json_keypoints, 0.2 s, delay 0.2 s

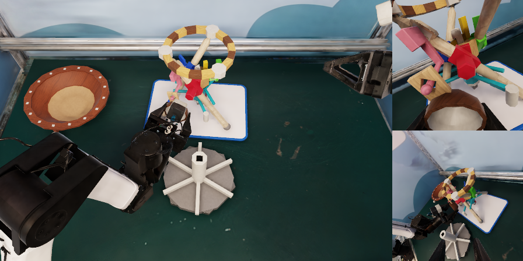R 370 -240 345, 57 74 -36, 56 -67 -49, 31. L 445 52 111, 95 -31 -6, -31 -90 -29, 61. Camera 4 10 703, 54 -1 -84, -1 -100 1
{"right": {"points": [300.9, -328.7, 388.5, 355.6, -223.2, 358.0, 384.1, -257.6, 333.0]}, "left": {"points": [331.1, 89.0, 118.1, 432.1, 15.0, 98.7, 457.7, 88.6, 122.5]}}

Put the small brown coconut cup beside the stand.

{"right": {"points": [300.9, -328.5, 388.5, 355.3, -222.6, 358.3, 384.3, -257.7, 332.8]}, "left": {"points": [336.5, 87.6, 118.3, 443.9, 32.1, 104.7, 456.6, 67.9, 116.5]}}
